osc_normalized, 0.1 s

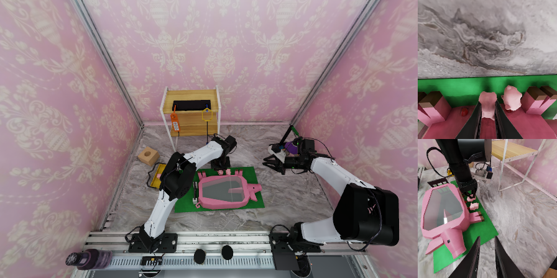R 325 -226 154, 35 77 -54, 90 -43 -2, 25. L 341 -1 44, 4 -7 -100, 4 -100 7, 20. Camera -51 64 797, 63 0 -77, 0 -100 0

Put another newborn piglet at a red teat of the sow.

[0.000, 0.000, 0.000, 0.000, 0.000, 0.000, 0.47, -0.002, -0.001, -0.016, 0.000, 0.000, 0.000, 0.61]
